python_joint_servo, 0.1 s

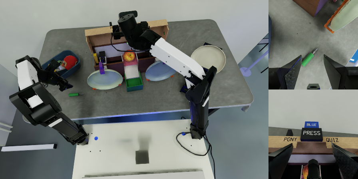R joints 49 113 121 -36 37 17, 447 33 337, 91 13 -40, 14 -99 0, 82. L joints 32 91 74 -73 28 75, 275 377 121, 22 -41 -89, -69 -70 16, 48. Camera -150 31 819, 47 -1 -88, -5 -100 -1
right.servo_j([0.855, 1.974, 2.120, -0.627, 0.644, 0.302])
right.gripper.move(0.082)
left.servo_j([0.561, 1.593, 1.286, -1.269, 0.497, 1.303])
left.gripper.move(0.048)

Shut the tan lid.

right.gripper.move(0.084)
left.servo_j([0.584, 1.660, 1.305, -1.292, 0.479, 1.552])
